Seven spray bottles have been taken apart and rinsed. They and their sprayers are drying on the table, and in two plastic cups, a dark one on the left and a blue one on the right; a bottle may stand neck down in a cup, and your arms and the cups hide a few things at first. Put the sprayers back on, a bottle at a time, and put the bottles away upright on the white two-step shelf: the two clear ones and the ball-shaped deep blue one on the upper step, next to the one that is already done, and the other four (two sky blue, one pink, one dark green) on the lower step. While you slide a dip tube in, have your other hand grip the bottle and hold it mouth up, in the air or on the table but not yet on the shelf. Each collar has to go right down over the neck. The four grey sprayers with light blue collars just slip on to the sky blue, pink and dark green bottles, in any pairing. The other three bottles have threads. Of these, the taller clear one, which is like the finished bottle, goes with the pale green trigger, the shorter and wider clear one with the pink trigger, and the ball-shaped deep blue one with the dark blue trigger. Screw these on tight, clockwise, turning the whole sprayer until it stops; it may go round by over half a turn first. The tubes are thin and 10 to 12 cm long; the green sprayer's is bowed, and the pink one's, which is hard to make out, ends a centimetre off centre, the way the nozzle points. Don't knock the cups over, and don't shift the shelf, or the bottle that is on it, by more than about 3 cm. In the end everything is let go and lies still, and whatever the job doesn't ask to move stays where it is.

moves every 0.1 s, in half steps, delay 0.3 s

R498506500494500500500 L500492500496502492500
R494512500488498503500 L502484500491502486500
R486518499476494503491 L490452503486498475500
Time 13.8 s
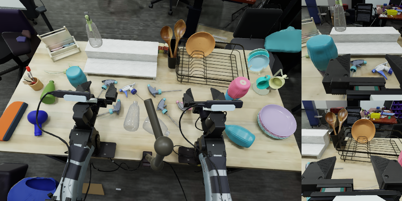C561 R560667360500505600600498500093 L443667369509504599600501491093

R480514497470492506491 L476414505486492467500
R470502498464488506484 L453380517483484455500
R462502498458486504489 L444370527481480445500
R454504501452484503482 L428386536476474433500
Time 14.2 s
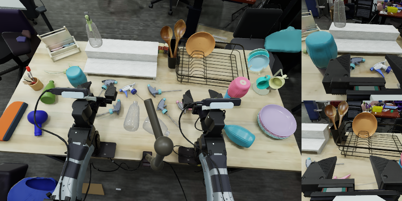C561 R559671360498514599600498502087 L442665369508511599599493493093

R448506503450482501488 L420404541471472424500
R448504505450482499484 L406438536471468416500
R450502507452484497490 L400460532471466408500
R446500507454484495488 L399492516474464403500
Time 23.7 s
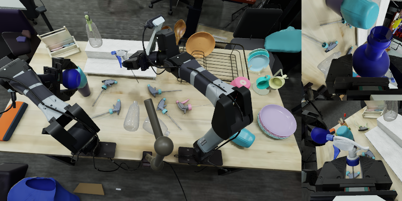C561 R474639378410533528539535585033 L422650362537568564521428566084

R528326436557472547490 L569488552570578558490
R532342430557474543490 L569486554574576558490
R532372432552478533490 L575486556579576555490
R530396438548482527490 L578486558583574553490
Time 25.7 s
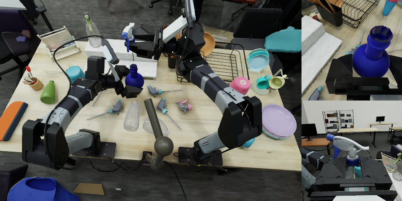C561 R481601366402483507507500600033 L489664369581544538544497410083

R500502506 L503468510522500497490
R500502504 L502476508516500497490
R498500504 L502486508510500497490
R498502504 L500494506
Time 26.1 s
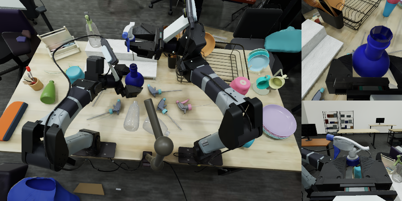C561 R481600365402482506507499600033 L489662369582542540543501410083

R498502504
hold
L500504498
L500504498
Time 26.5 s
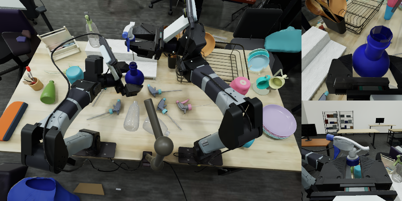C561 R481600365402482507507499600033 L489659370582538542543506410083

L500504498
hold
hold
R498506500500500502490
R496512498502500502490
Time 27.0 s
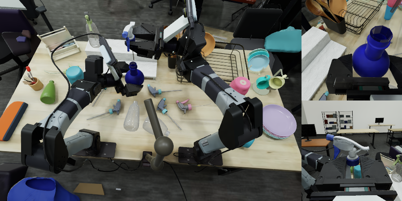C561 R481600366402482507508500600033 L489659370583538542543506410083

R494518496502500504490
R494524496502500504490
R494518496
R494508494
R496502496
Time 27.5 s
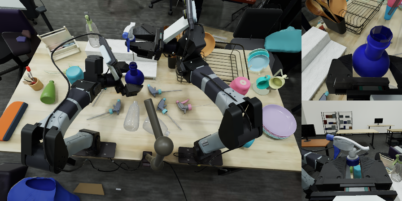C561 R481601366402481508508500600033 L489659370583538542543506410083

R494506496
R494506496
R494508498
R496508498
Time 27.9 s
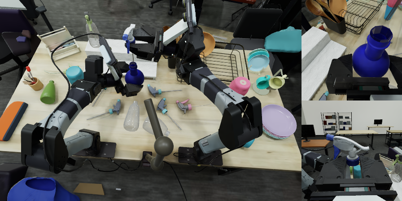C561 R481602366402480508509499600033 L489659370583538542543506410083

R498508502
R498506502
hold
hold
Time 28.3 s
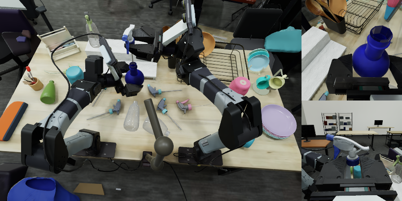C561 R481602365402480508508498600033 L489659370582538542543506410083

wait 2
R500502500
R500506500
R498512500
R498516500
R498520502
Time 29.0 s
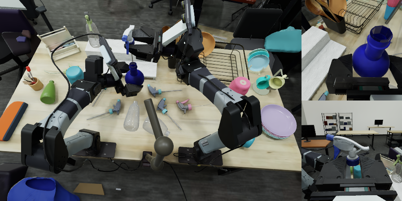C561 R480603366402480508508499600033 L489659370582538542543506410083

R500522502
R500530504
R500534504
R500548506
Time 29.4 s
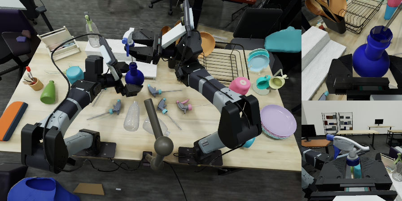C561 R480606366402480508508500600033 L489659370582538542543506410083

R502556508
R502566508
R504568508506500504490
R506560506508500504490
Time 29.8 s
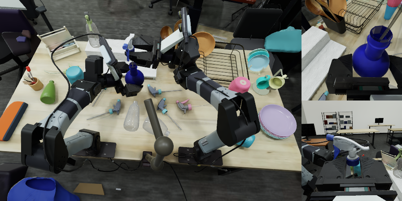C561 R480613366402481508508501600033 L489659370582538542543506410083

R506548504510500503490
R508526502510500503490
R510512499512500503490
R510502499510500503490
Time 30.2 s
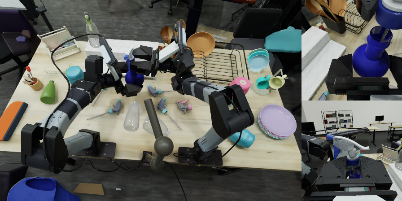C561 R479627368402482508508503600033 L489659370582538542543506410083

R508498500508500502490
R506498500
R506500500
R506502502
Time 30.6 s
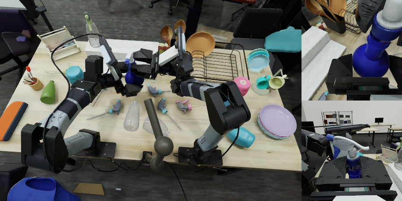C561 R479630368402480508508500600033 L489659370582538542543506410083

R506502502
R506502500
hold
hold
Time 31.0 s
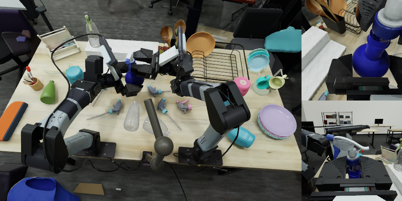C561 R480630368402479508508499600033 L489659370582538542543506410083

hold
hold
hold
hold
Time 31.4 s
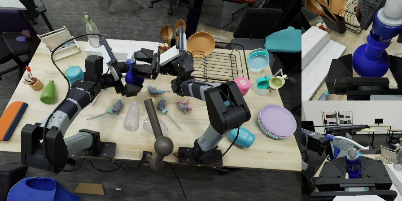C561 R480630368402480507508498600033 L489659370582538542543506410083

R500502502
R502506504 L500500498
R502514506
R502522506498500500490
R500528504 L504502492500504500490
R500528500 L505502486500510500490
R500516494500496500490 L510502471500522500490
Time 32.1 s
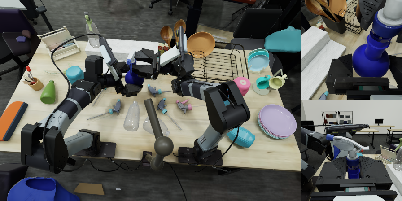C561 R481631368402480507508498600033 L489659370582538542543505410083

R499506488500492502490 L514502461502532498490
R499498490500492502490 L513498455504544498490
R498498494498492502490 L513490455506554494490
R498500498496492500490 L508478469508550494490
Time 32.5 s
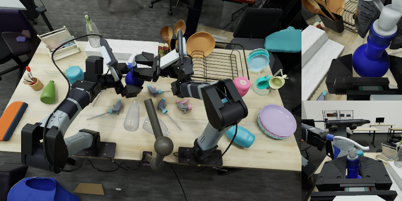C561 R481635367402480506506498600033 L489661368584539539540504409083

R498498502498494500490 L505474478508548492490
R498496506 L503474478508542492490
R498494508498496500490 L503472478508540492490
R496494508 L503472476506538492490
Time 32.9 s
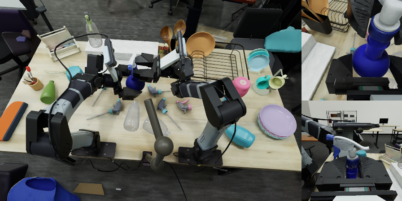C561 R481635366402480502503497600033 L490663365589540522524502403083

R496494508498494500490 L503472476503536490490
R494500506496494500490 L504470474503534488490
R496506504494494498490 L504468472503534488490
R496522504488494495490 L507460478503530486490
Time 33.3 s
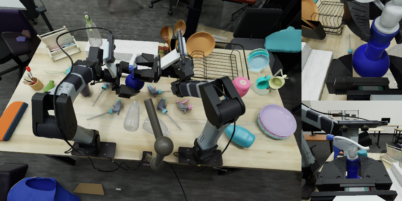C561 R481636366402480500500498600033 L490662365592540506505504400083

R494538508483496491490 L509448485503526482490
R493550516481500489490 L512446503501514480490
R492560527479506489490 L515444521501502478490
R492560527479510489490 L516444527499490478490
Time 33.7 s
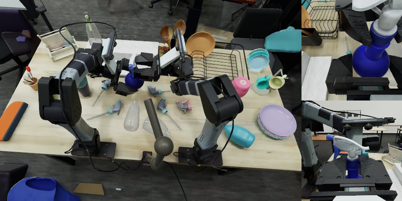C561 R481635366402480497498498600033 L489661366592540494490507401083

R491560525477512487490 L516444529499484478490
R493562518477512487490 L513444523501478480490
R492562508479512487490 L511442513503476482490
R494560498479510487490 L509434512507474484490
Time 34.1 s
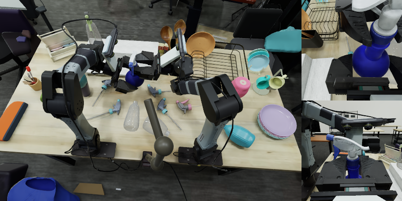C561 R481635369402480501501498600033 L490661368591540492488508401083

R494560500479512485490 L507432516511474485490
R496566502477514485490 L507432518513472485490
R496572504475514483490 L505434522515470485490
R498578506473516484490 L504430526517464485490
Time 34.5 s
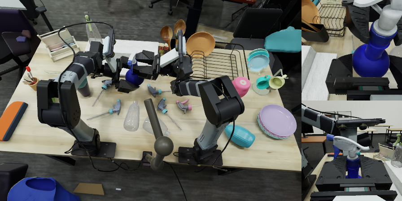C561 R481636372403479509510498599033 L489661371592539506504506400083

R500578508473518484490 L502424534519460485490
R503580510475522481490 L498418538523454485490
R503584514475526481490 L495412544525448484490
R505588512475528479490 L489406547527442482490
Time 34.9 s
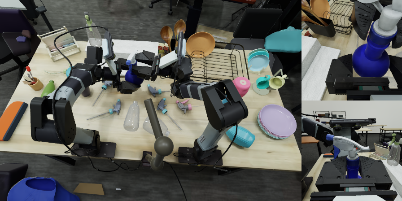C561 R481636372403480516517498599033 L489661371589539521522504402083

R507590514475530479490 L485400549529436480490
R507592514473528480490 L481396549533436478490
R509594514475528479490 L477390551535434478490
R509596514475528479490 L475388550535436478490
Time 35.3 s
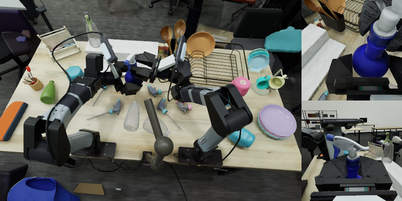C561 R480636372406481527528499596033 L488661372582540541544502410083

R511596513477530477490 L473388548533436476490
R513584515481530479490 L468406542529438478490
R513574515485530481490 L464422540523438483490
R515532511495528490490 L470458528514448493490
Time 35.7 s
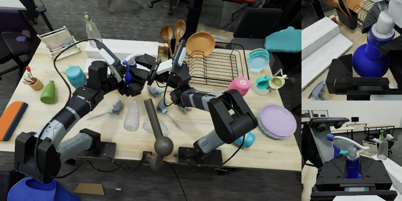C561 R480637371409481537537501593033 L488660372569540561565502424083

R518490507506526502490 L475490516506458502490
R514488497506516502490 L488490505508478502490
R509486489506506504490 L502490496508494504490
R510486491506506504490 L504488498508500504490
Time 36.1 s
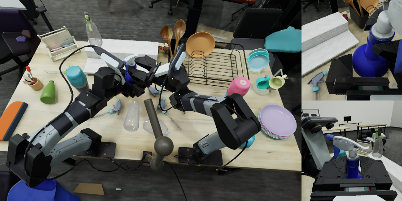C561 R480637371412482545546501589033 L487661372555541573579501439083

R512486493506506504490 L504488500506500502490
R512486495506506504490 L504488500506502502490
R512486495506506504490 L504488500506502502490
R512486495506506504490 L504488500506502502490
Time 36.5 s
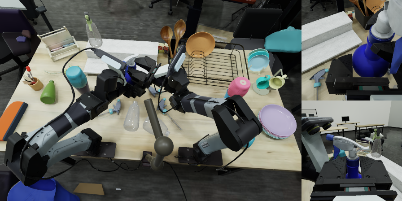C561 R480637370413482546547501588033 L486661372550540576583503444083

R512486495506506504490 L504488500506502502490
R510486495506506502490 L502488500506500502490
R508486498506504502490 L500488502506500502490
R504488500506504502490 L498488504
R504492502 L498494504
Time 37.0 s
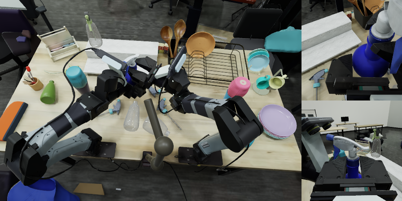C561 R481637370414482547548501588033 L487661372551540576582503443083

R502494502 L498496502
R502496502 L498498502
R502496502
R502496502
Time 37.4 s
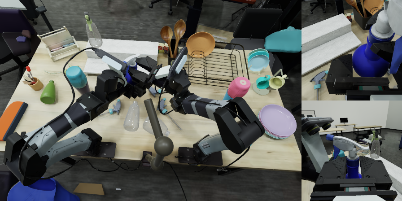C561 R481636370414481548549500587033 L487660372551539577582505443083

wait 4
R500498500
R500500502
R502500496500498500514
R502500492500496500500
R509506481498492500510 L506508492498508504490
R516518471496488496500 L511514483496514508490
